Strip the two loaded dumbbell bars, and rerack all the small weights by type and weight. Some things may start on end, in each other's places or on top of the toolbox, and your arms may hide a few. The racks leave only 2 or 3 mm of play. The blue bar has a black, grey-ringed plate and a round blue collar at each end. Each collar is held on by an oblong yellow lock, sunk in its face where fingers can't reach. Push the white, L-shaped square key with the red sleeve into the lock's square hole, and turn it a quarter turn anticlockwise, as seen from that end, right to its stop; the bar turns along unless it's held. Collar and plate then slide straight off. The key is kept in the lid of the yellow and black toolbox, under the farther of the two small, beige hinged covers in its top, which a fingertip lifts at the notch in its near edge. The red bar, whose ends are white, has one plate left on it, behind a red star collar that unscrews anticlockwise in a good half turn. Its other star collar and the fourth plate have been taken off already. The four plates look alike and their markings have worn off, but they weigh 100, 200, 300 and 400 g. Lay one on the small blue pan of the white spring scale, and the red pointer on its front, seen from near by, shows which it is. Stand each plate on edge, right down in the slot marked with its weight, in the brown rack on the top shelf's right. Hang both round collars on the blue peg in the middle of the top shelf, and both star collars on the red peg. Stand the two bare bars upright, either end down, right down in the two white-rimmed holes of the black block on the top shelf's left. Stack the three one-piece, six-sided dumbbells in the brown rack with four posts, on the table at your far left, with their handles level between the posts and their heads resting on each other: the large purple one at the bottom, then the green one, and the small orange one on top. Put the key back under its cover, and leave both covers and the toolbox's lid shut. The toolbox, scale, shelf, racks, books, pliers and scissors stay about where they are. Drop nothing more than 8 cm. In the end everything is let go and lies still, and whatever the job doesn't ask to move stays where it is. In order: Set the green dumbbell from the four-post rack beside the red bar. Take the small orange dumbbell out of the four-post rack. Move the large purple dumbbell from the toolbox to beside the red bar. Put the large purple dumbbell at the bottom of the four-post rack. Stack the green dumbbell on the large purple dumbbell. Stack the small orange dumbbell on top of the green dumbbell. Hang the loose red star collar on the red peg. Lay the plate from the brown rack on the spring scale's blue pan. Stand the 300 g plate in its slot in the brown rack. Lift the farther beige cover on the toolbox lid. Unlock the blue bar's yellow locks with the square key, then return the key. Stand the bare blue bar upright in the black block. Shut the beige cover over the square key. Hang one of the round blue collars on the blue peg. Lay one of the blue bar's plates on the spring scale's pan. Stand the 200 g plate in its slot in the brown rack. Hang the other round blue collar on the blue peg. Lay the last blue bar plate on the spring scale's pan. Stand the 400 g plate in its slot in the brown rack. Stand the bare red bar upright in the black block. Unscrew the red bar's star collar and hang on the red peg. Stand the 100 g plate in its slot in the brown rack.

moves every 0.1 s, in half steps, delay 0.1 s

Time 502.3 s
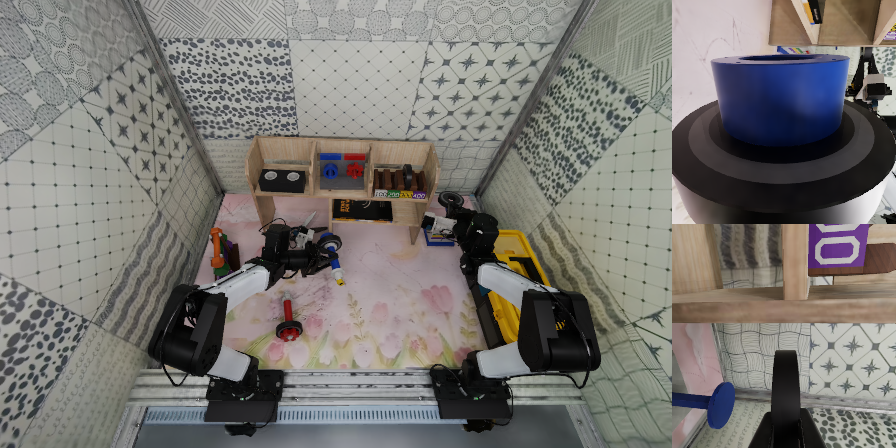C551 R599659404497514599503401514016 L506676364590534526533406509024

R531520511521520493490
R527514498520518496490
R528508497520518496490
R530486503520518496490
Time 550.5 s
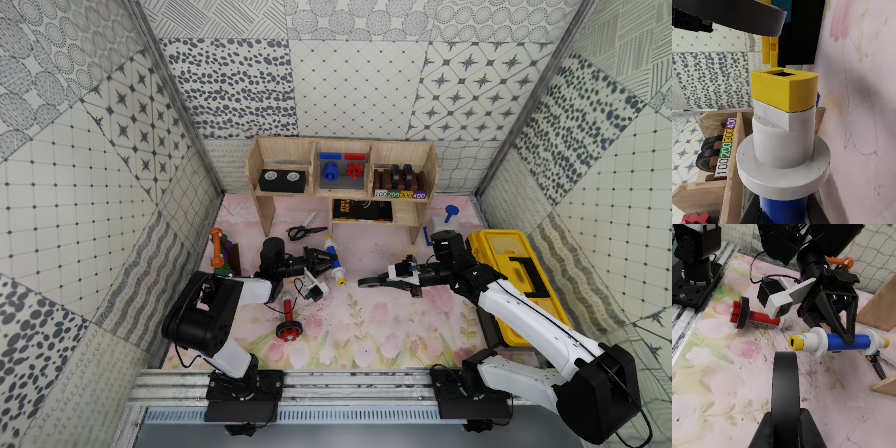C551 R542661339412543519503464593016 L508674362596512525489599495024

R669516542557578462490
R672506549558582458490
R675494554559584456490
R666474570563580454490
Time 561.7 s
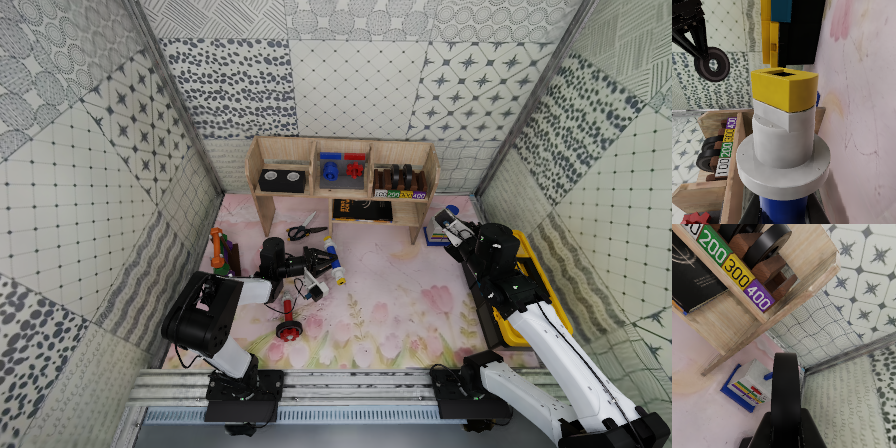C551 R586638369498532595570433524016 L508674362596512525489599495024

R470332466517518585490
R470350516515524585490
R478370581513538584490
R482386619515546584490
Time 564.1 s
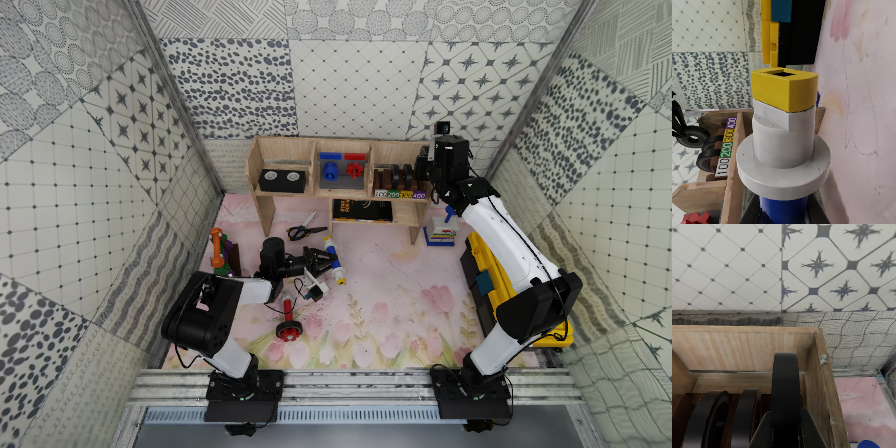C551 R571620415506534594600498495016 L508674362596512525489599495024

R500468494511500503490
R501486497
hold
R499512503
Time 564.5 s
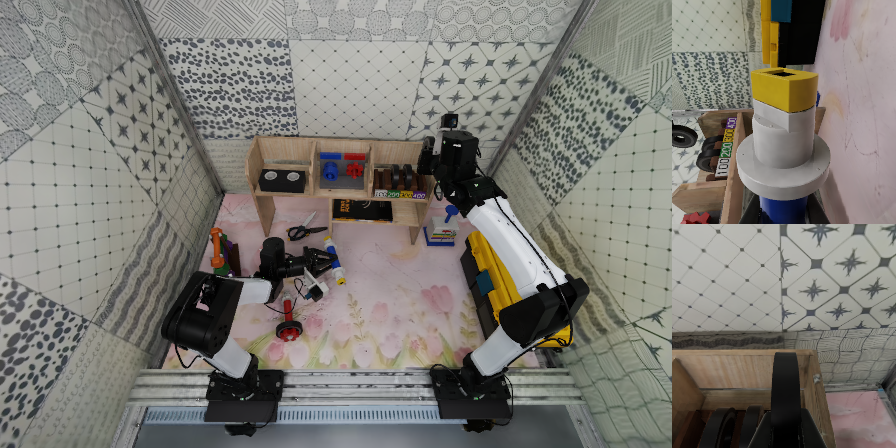C551 R572613414505527596600501495016 L508674362596512525489599495024

R499516503
R499516503
R501516502
R499516503
R499516503
R499516503
R501514502
R501514502
R501510502
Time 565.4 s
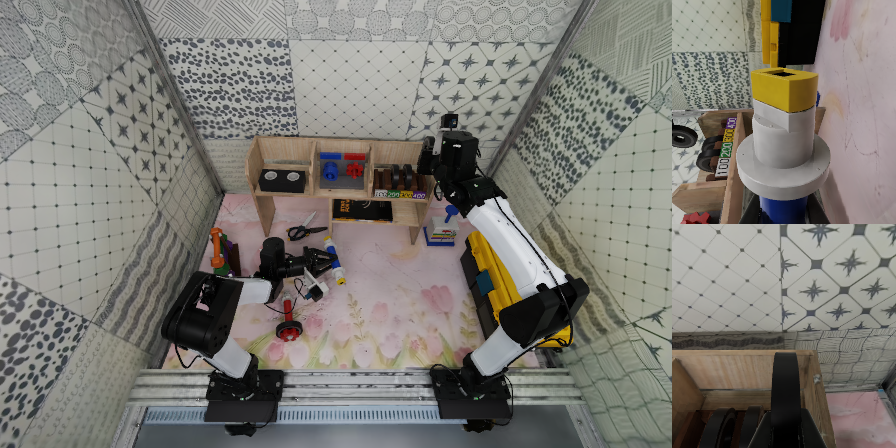C551 R572613414505527596600500495016 L508674362596512525489599495024

R501510502
R501506502
R501506502
R501508497
R502508493501500502490
R503514491503500501490
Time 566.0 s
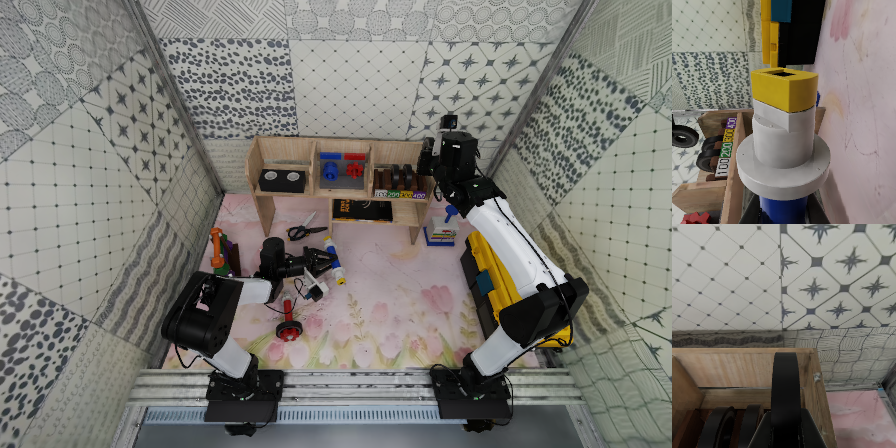C551 R572615414505528596600500495016 L508674362596512525489599495024

R505506488508500504490
R505494488514500504490
R503480489517498507490
R501476491519498506490
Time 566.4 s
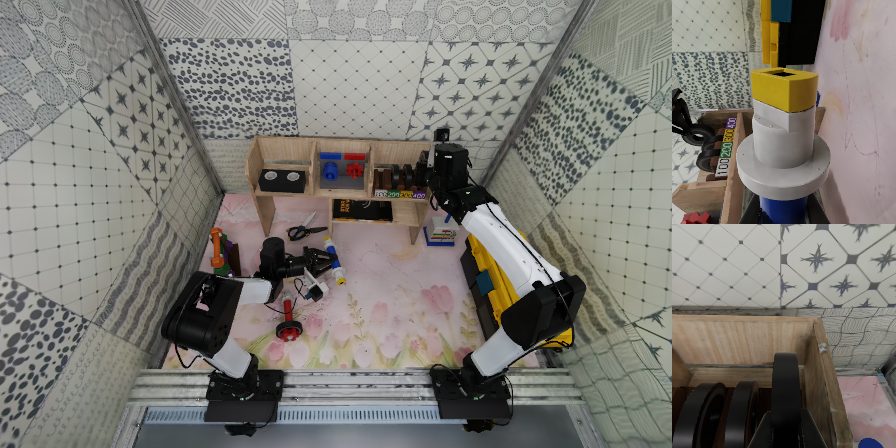C551 R572625414506534594600498495016 L508674362596512525489599495024

R502478493519498506490
R502486493516498505490
R501492496515498506490
R500492494515498506490
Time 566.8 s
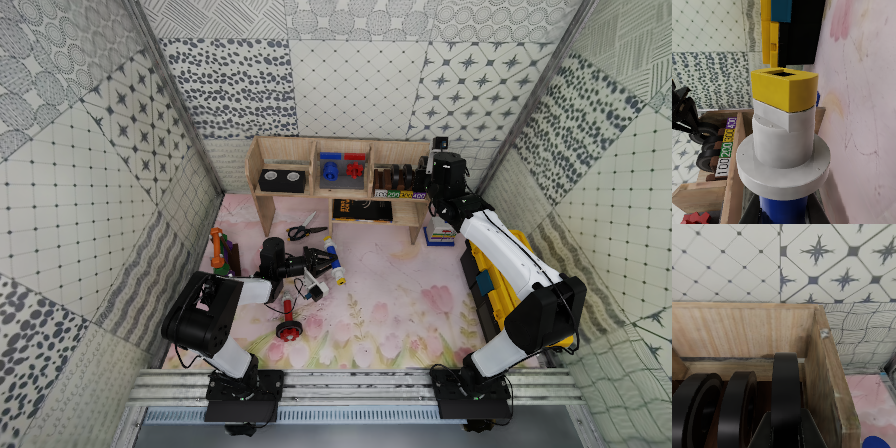C551 R572630413506532594600498495016 L508674362596512525489599495024

R498490494515498506490
R498492492512498505490
R498494492512498505490
R498482492514498504490
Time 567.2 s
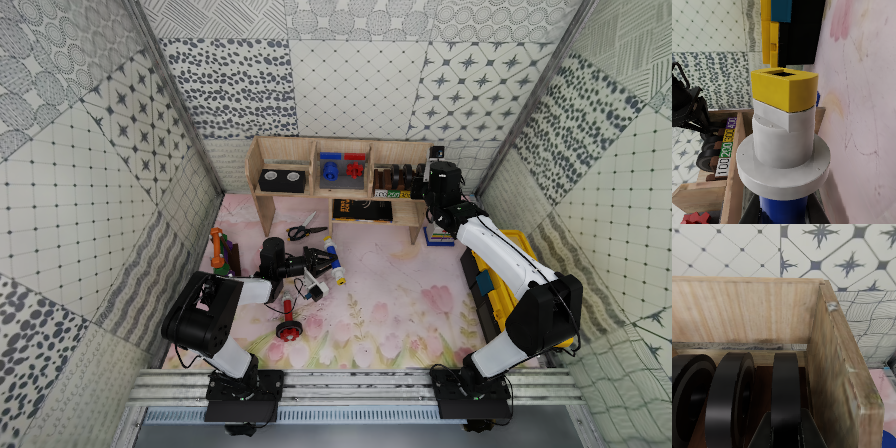C551 R572637413505533594600498495016 L508674362596512525489599495024

R498484492512498505490
R498494492509498503490
R498502494508498504490
R498506492
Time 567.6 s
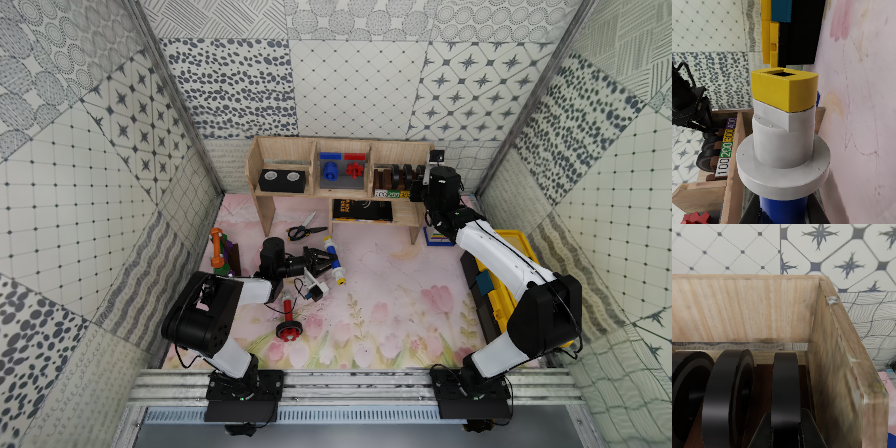C551 R572638413505529596600500495016 L508674362596512525489599495024

R499504492
R499508496
R497512499
R496516501496498499490
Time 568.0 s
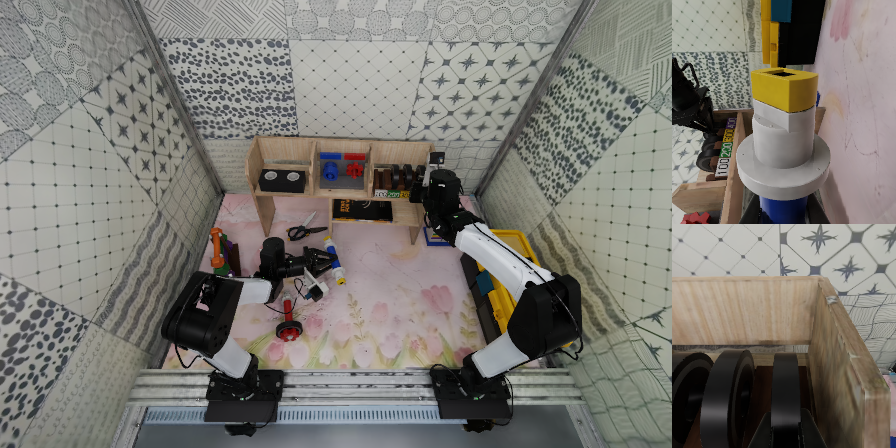C551 R572638413505527596600500495016 L508674362596512525489599495024

R495520504
R496522506
R496522506
R496522506
R496522506
R496522506
R493520504
R494518502
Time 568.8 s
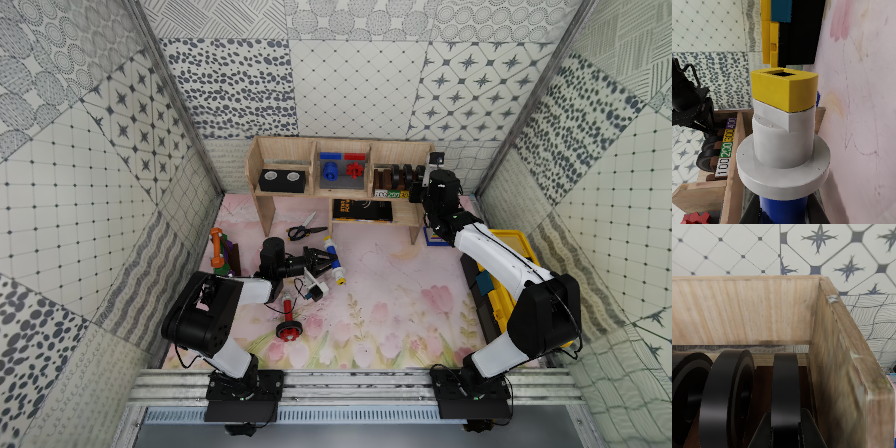C551 R572639414505526596600500495016 L508674362596512525489599495024

R496516501
R497514499
R497512499
R497512499
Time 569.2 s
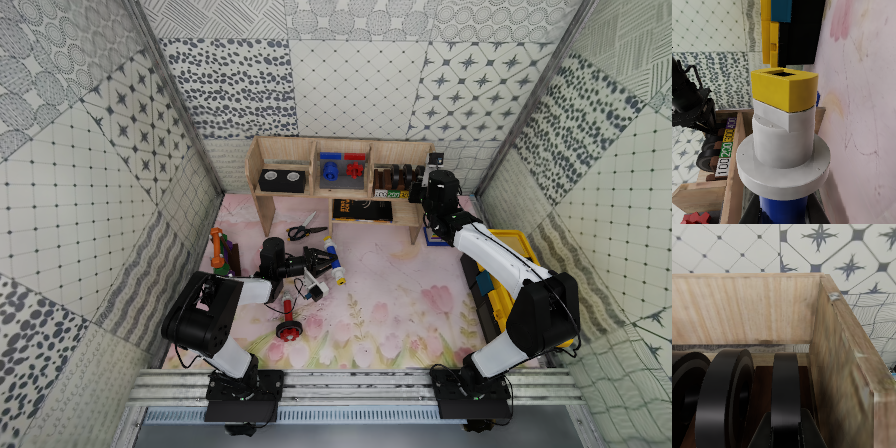C551 R572639414505526596600500495016 L508674362596512525489599495024

R499512498
R499512498
R499510498
R499510498
R499510498
R499510498
R497510499
R499510498
R499510498
R499510498
R499510498
R499510498
R499510498
R499510498
R499508498
R499510498496500499514 L492486513483482499490
R499510498496500499509 L485470526465466497490
R500506481496500499507 L471436541449444487490
R502488468 L462416552441430479490
R501478451 L457408556438426470490
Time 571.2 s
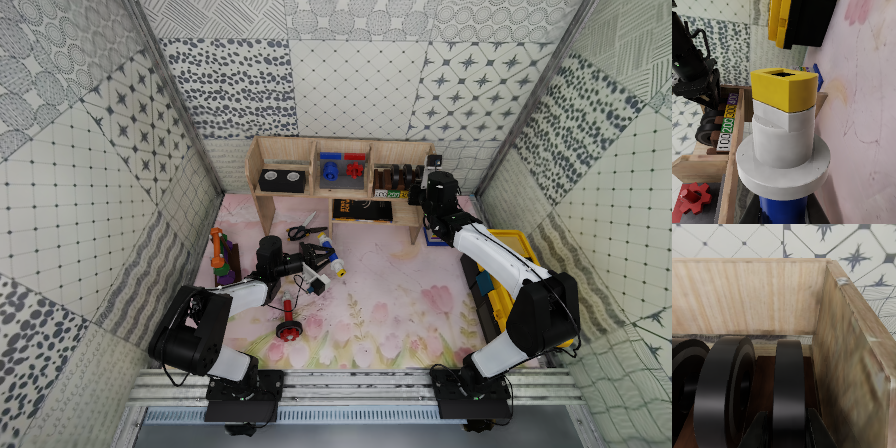C551 R572642413504529596600500496025 L505667365591514539494598480024

R498472442 L453406562440424463490
R498468448 L450408560443424455490
R503460459509506501500 L447408557446426450490
R508458474511508503500 L446402555452428442490
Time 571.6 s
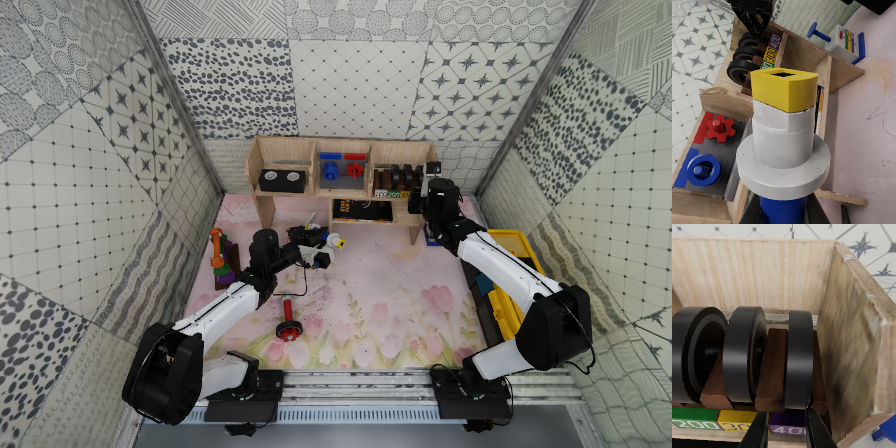C551 R570643405501533594600498499025 L499651372575513565521588458024

R512462486511508503500 L442394555458428436490
R511462494511508503500 L445394556464428430490
R511462494512508505500 L445398556470430426490
R511460494512508505500 L445402556475430422490
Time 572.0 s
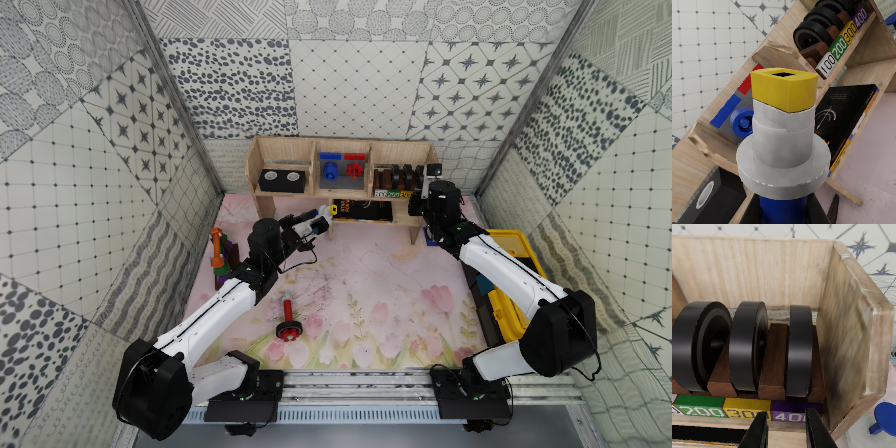C551 R570642404501533594600498499025 L493637379553510584559567454024

R511460496512508505500 L443404558478430419490
R510462497511508503500 L446402555484434417490
R506470498509506503500 L449400550491436415490
R501478502507504502500 L458396545501448424490
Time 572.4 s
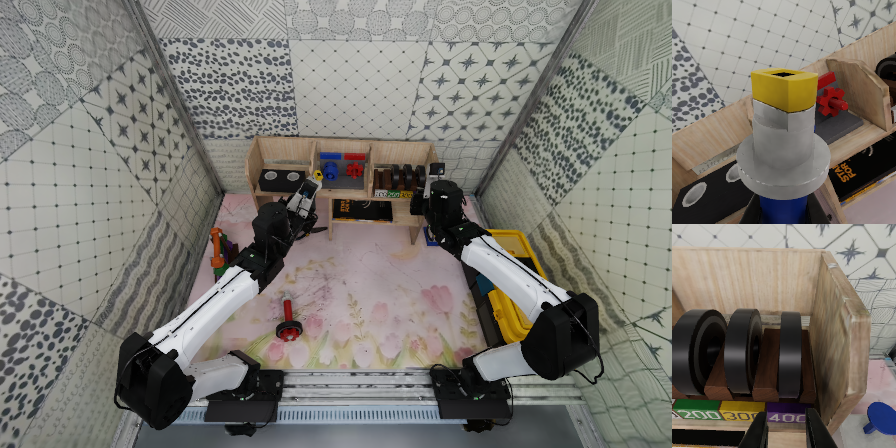C551 R571640403504531595600498496025 L486621387525505597592529475024

R499482503505502503500 L468396544506456433490
R499486503 L460436547504468454490
R499488503 L454478546502478474490
R499488503 L462504533500486487490
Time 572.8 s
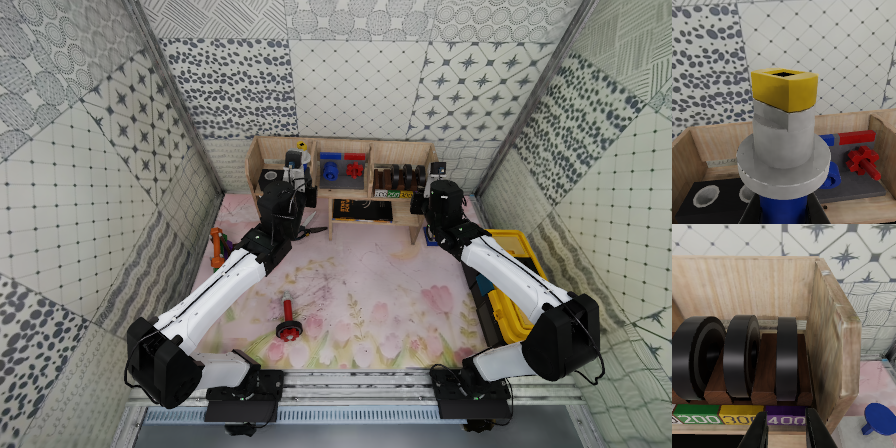C551 R571639403505529595600499495025 L482611393510499599599506490024

R499492503 L476504524500490494490
R498496501 L494496513503496495490
L499492509
L499490509
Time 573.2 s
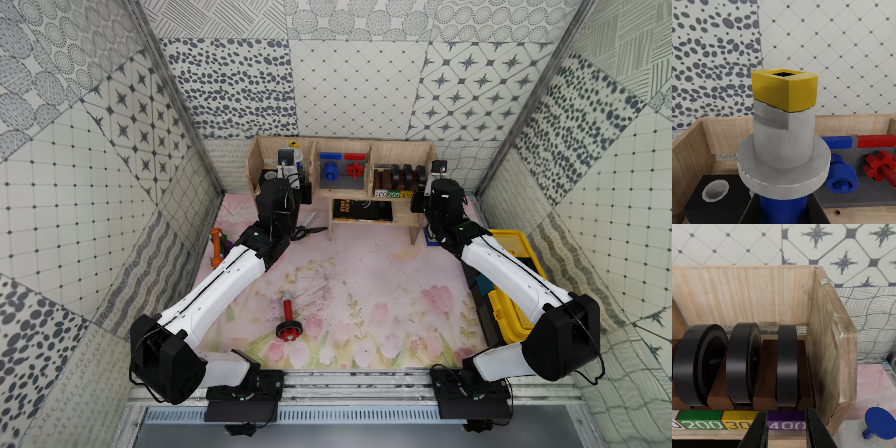C551 R571637403505528596600500495025 L478613395505501600600502495024

L499490509
L498490507
L497484505506498498490
L496480501506498498490
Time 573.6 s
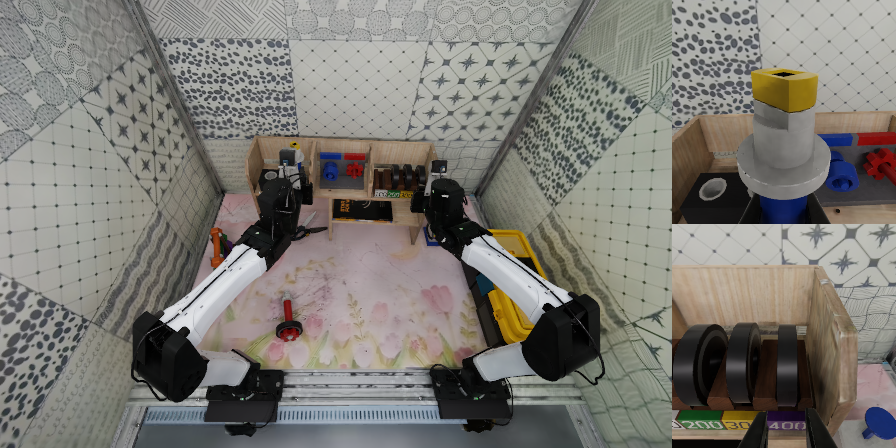C551 R571637403505528596600500495025 L479614396505502600600502495024

L496480501506498498490
L497484499
L498492501
hold
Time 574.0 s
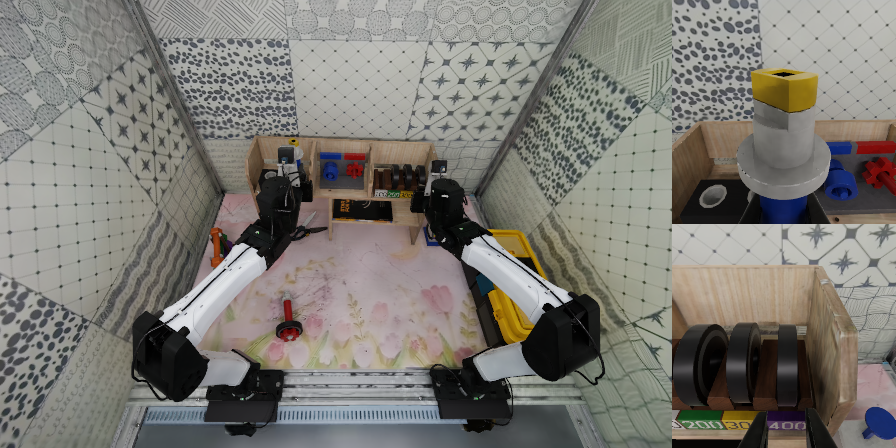C551 R571637403505528596600500495025 L479611396505499600600501495024

hold
hold
L494504506500506500490
L485506513500510500490
L462506525500512500490
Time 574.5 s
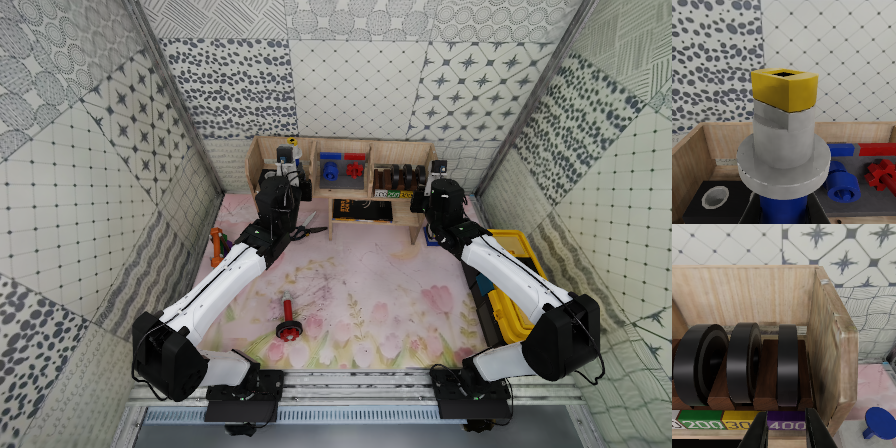C551 R571637403505528596600500495025 L476611397504499600600501496024

L450506533501512502490
L462508527501512502490
L463506529500512500490
L461502529500512500490
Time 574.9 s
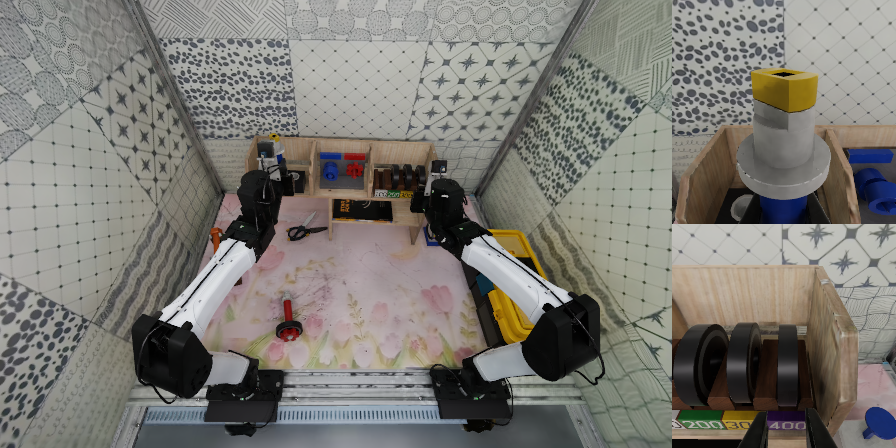C551 R571637403505528596600500495025 L466612402503499600600502497024

L461498528502510499490
L458498539502504499490
L465498549502504499490
L483498539502506499490
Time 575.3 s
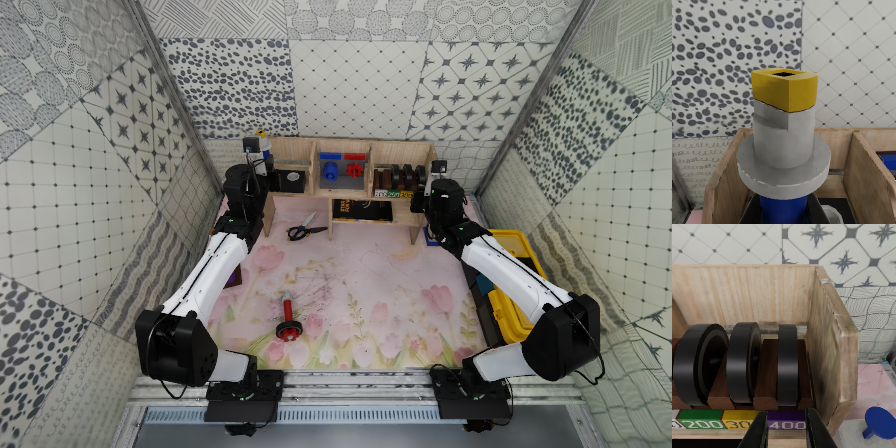C551 R571637403505528596600500495025 L455613409503500600600502497024

L490502547502504499490
L500500552
L504492545
L502504537501504497490
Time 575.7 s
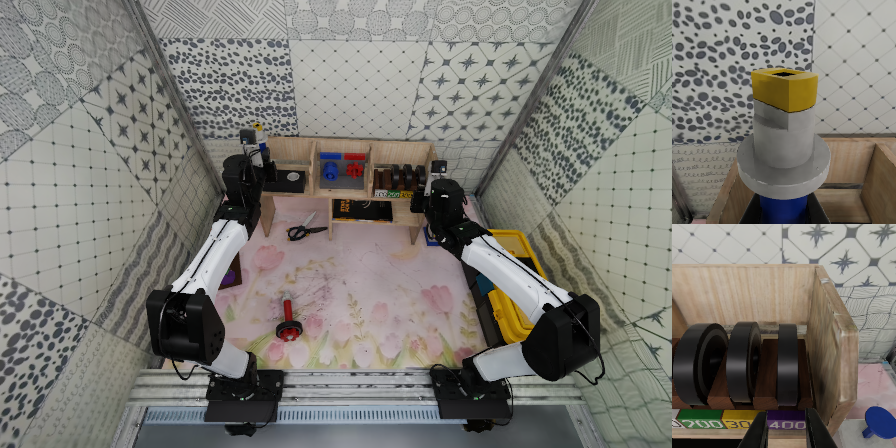C551 R571637403505528596600500495025 L453614417502500600600502498024

L504512530
L505506522
L505516515499504498490
L506522506
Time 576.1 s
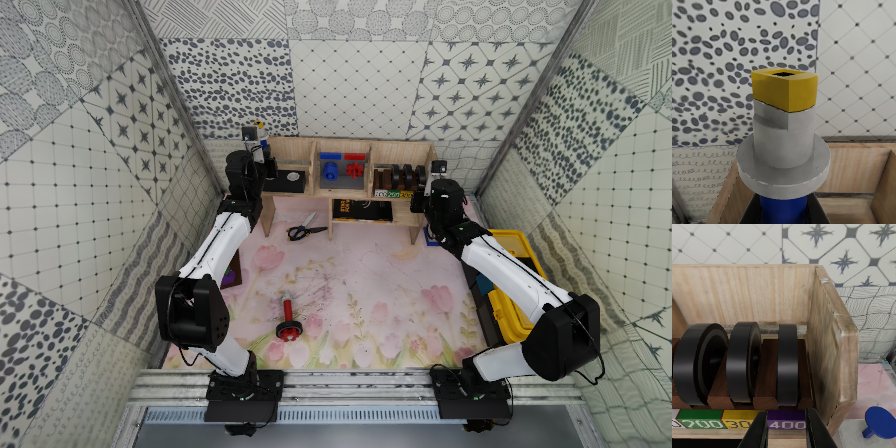C551 R571637403505528596600500495025 L452616422502501600600502498024

L507522502
L508528504497504499490
L506540504496504499490
L506546504493504498490
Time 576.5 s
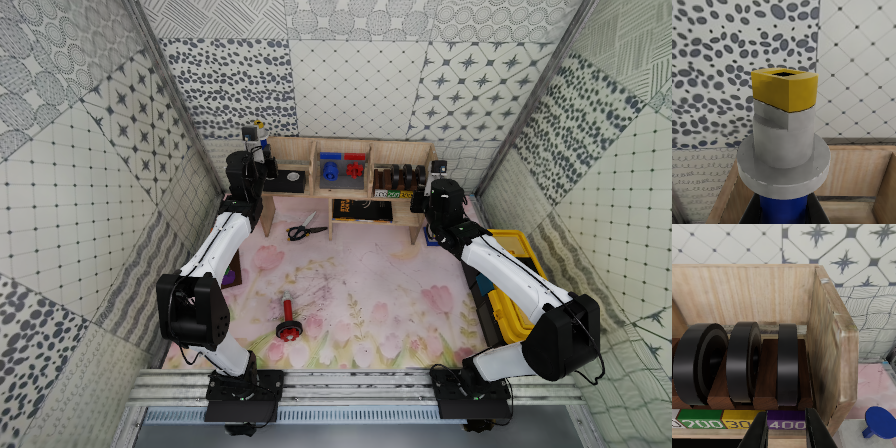C551 R571637403505528596600500495025 L452616423502499600600502498024

L506536504496504499490
L508520506499504498490
L508514504
L507514502
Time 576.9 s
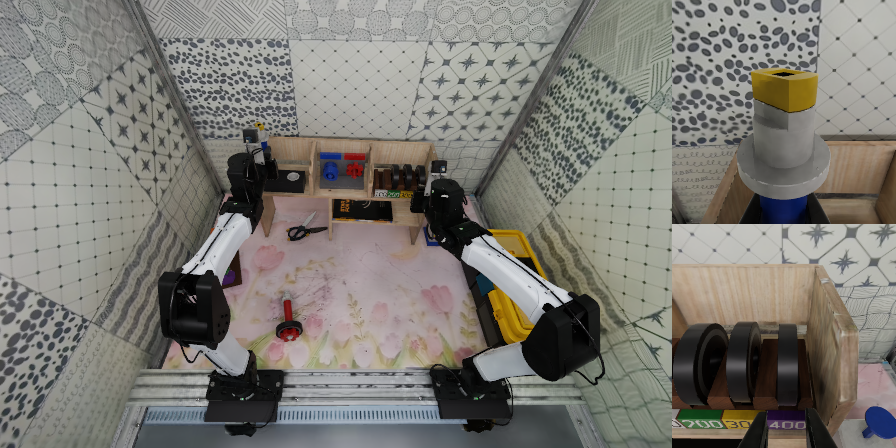C551 R571637403505528596600500495025 L452618423502499600600502498024

L509516501
L509518501
L506520500
L506520500
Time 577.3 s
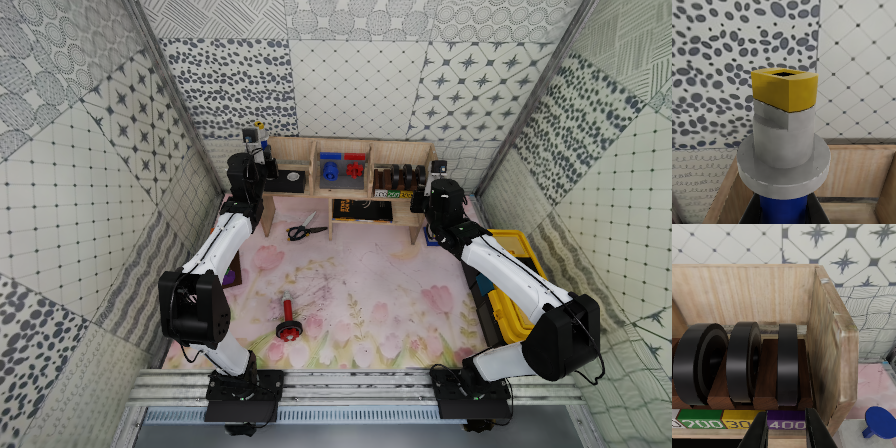C551 R571637403505528596600500495025 L452617423502498600600502498024

L504520501
L503512501
L502506499
hold
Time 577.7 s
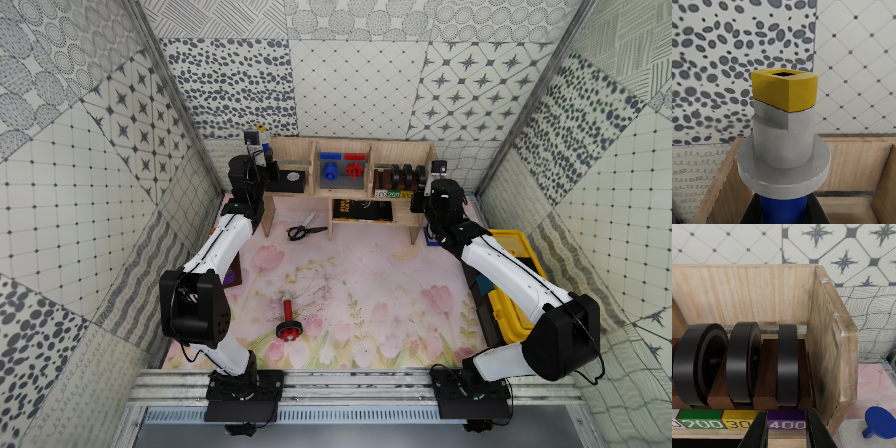C551 R571637403505528596600500495025 L453619423504499600600501496024

hold
hold
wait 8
L500504500
L500510500
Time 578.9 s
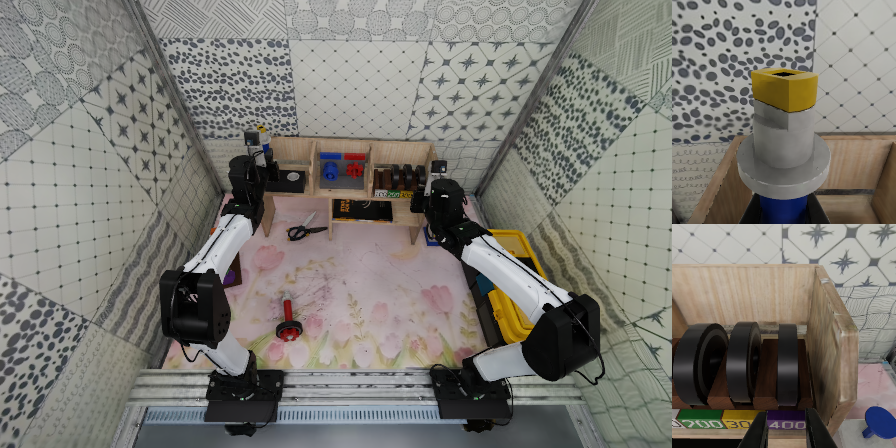C551 R571637403505528596600500495025 L453620423504500600600501496024

L500514500
L500510500
L500508500
L498508501500498500490
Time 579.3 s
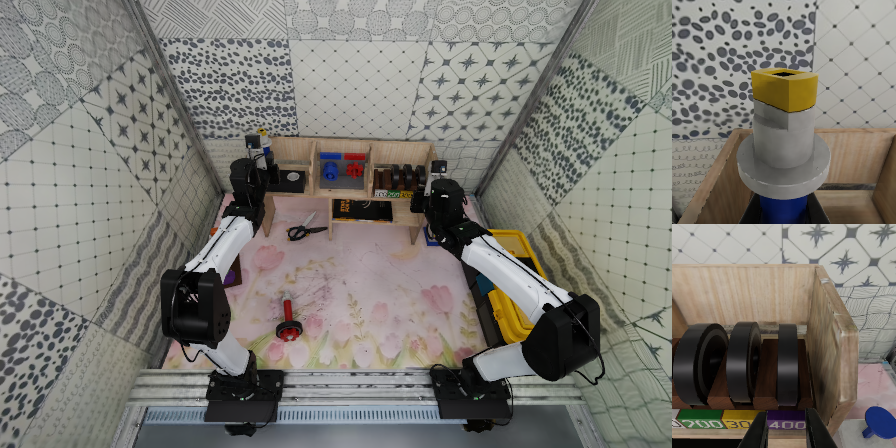C551 R571637403505528596600500495025 L453622423504500600600501496024

L500512500
L498514501
L500514500
L500516500
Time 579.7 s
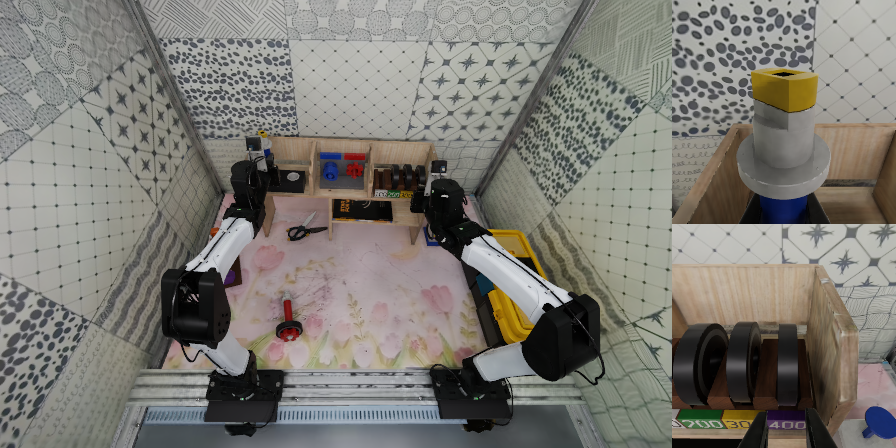C551 R571637403505528596600500495025 L453624423504500600600501496024

L500518500
L501520502
L501522502
L501524502
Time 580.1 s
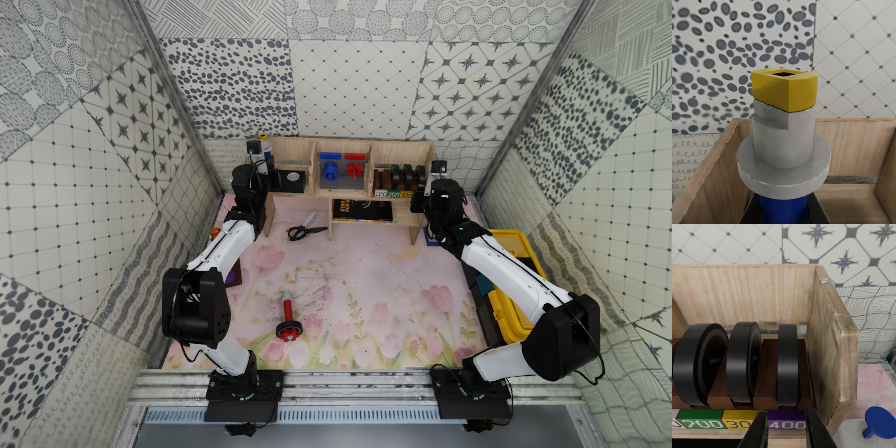C551 R571637403505528596600500495025 L453626423504499600600501496024

L499528503496500501490
L499528504
L499532504494500500490
L499534504494498500490
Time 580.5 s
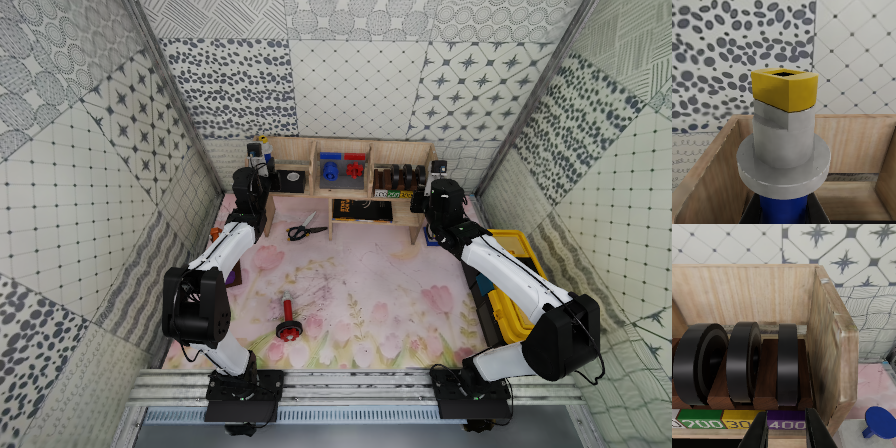C551 R571637403505528596600500495025 L453627423504498600600501496024

L499538504494498500490
L499536504494498500490
L500528506
L500520506496500501490
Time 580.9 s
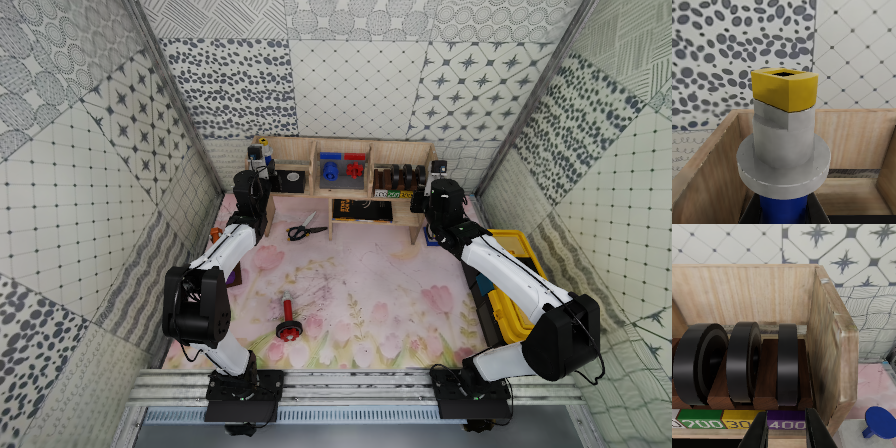C551 R571637403505528596600500495025 L453629422503498600600501497024

L501520508
L500520506
L500520506
L500522506
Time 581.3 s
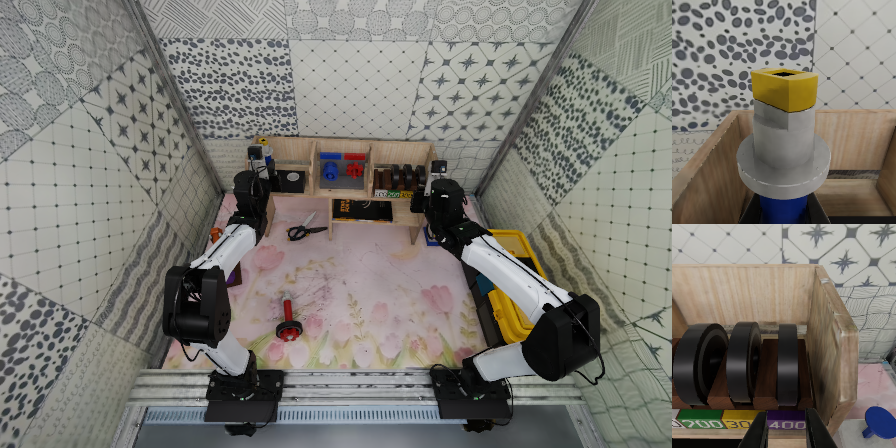C551 R571637403505528596600500495025 L453629422503497600600501497024

L500522506
L500520506
L499520504
L499520504494500500490
L500500500500500500490
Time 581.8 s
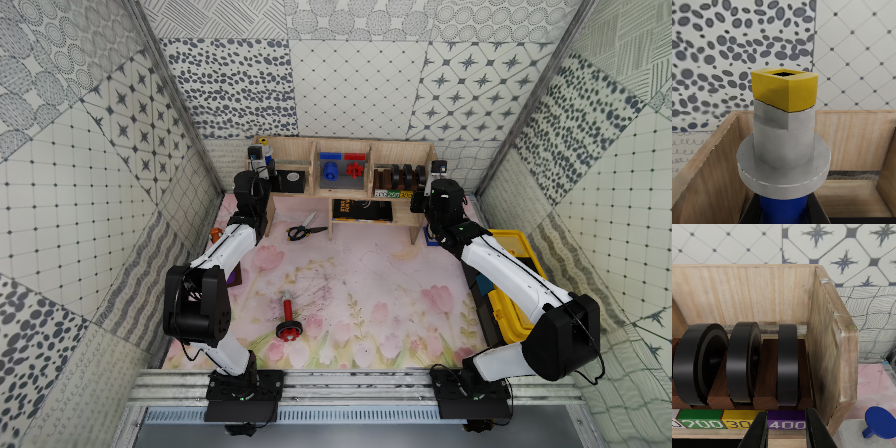C551 R571637403505528596600500495025 L453629423503497600600501497024

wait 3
L500500500500500500526
L500500500500500500526
L501494479502500499522
L505492458
L506508427494502500500
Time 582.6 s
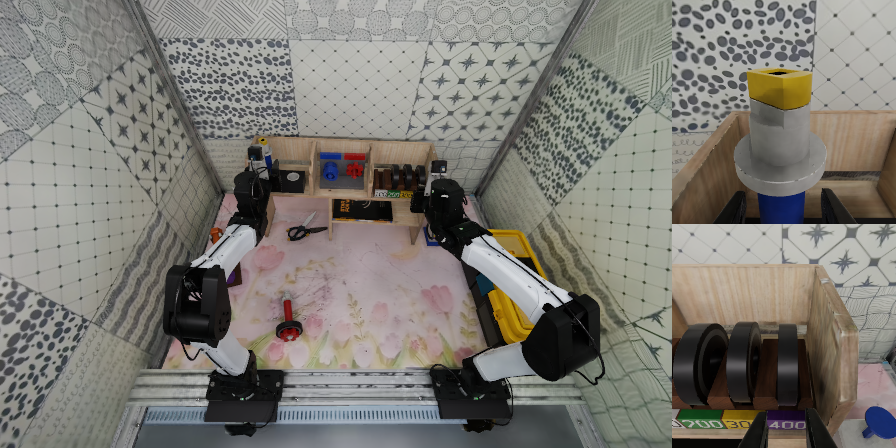C551 R571637403505528596600500495025 L453631422503497600600501497048

L502506403491502499500
L507538380468504493500
L515578373444508489500
L523604362419508482500
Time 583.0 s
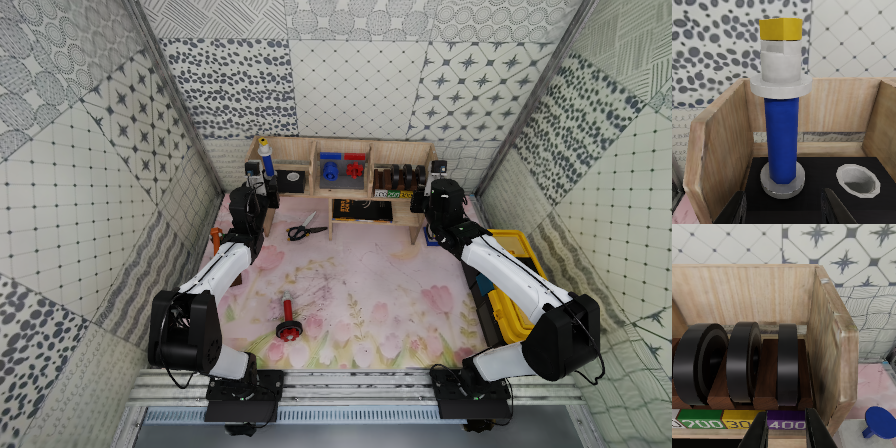C551 R571637403505528596600500495025 L453635408504505600600500496048

L526622353401508480500
L528630346393506480522
L528626341391504481522
L526626342389500483511
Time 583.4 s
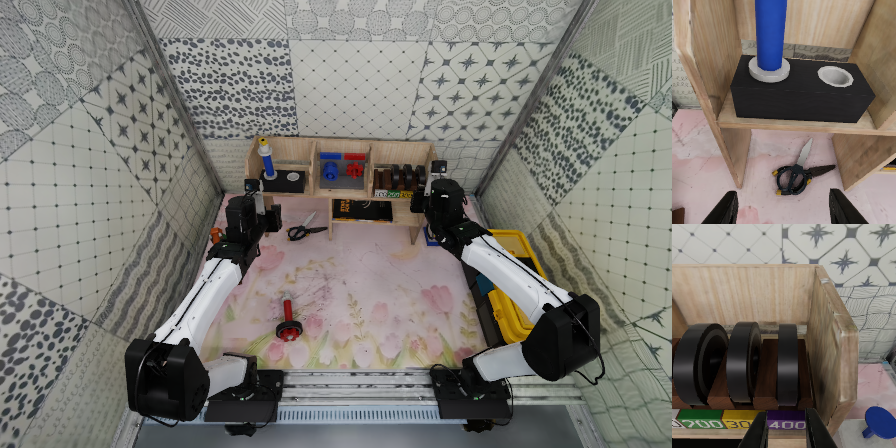C551 R571637403505528596600500495025 L456648389509543590599490495064

L526630342388496486500
L524622341389492490500
L525614343392490491500
L522604341396488496500
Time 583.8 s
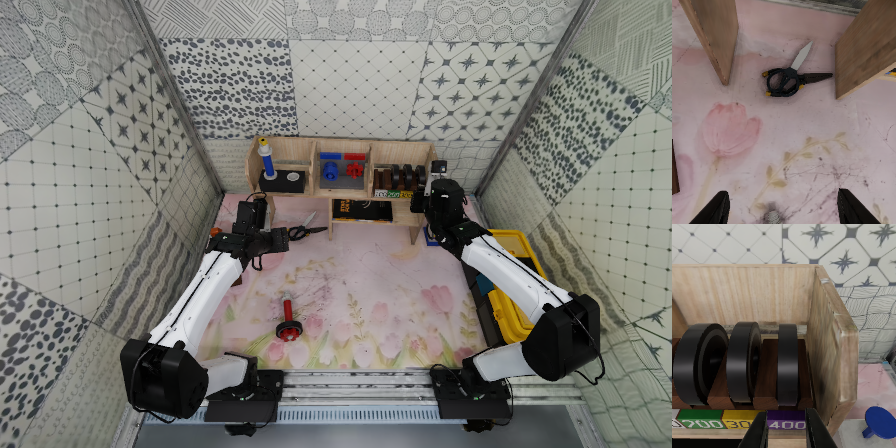C551 R571637403505528596600500495025 L461666371512580558598483503069

L521592344399488501500
L519594346399488507500
L518596349401488513500
L516594367417494516500
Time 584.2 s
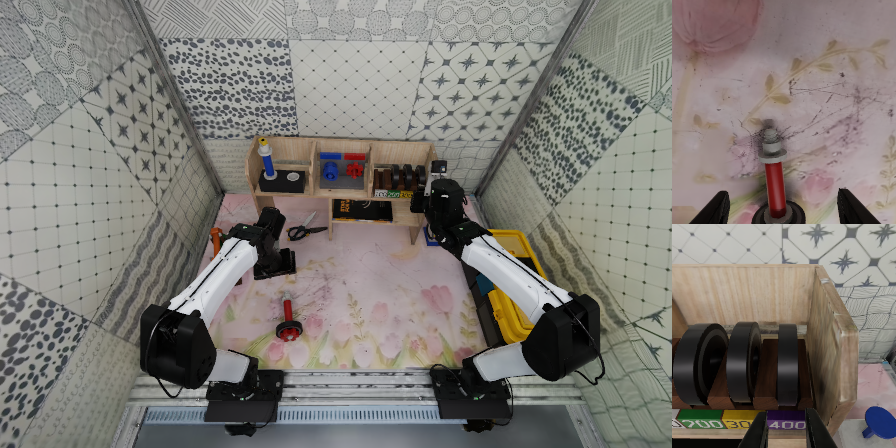C551 R571637403505528596600500495025 L465684353510598515598488514069

L512592382430498517500
L503570411456498512500
L495546441475496508500
L495516464489496504500
